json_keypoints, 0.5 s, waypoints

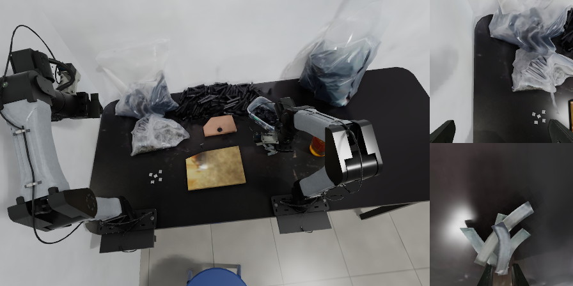R 228 -286 21, 6 0 -100, 99 -16 6, 20. L 272 358 305, 45 1 -89, 0 -100 -1, 92. Camera -173 3 854, 47 -3 -88, -10 -100 -2
{"right": {"points": [220.6, -285.4, 140.3, 208.5, -282.8, 19.3, 247.9, -289.1, 21.8]}, "left": {"points": [217.3, 356.6, 412.2, 271.9, 301.6, 304.7, 271.7, 413.8, 305.9]}}

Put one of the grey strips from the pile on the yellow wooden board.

{"right": {"points": [220.5, -285.2, 140.8, 217.7, -283.9, 20.4, 237.3, -287.3, 21.6]}}
